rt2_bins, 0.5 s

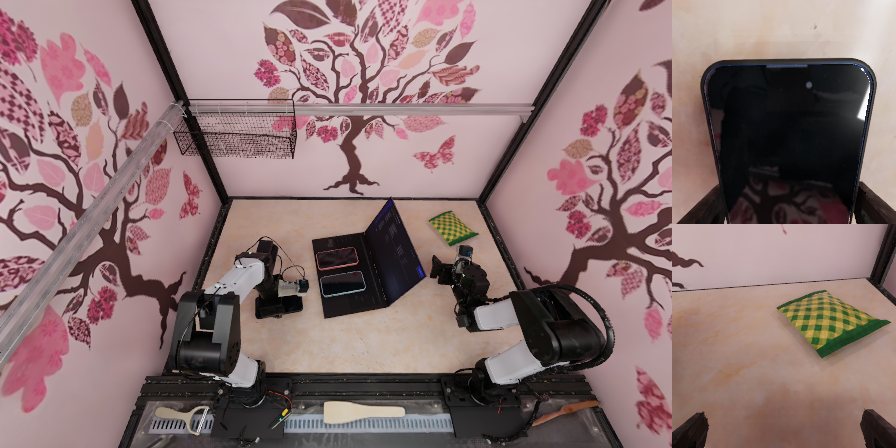R 370 -301 92, 95 -7 -30, -8 -100 -3, 93. L 241 270 45, 1 -10 -99, -98 -17 1, 74. Camera -124 90 870, 64 -1 -77, -1 -100 0

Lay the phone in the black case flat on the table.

0 128 128 128 128 128 128 0 127 131 116 128 128 129 103
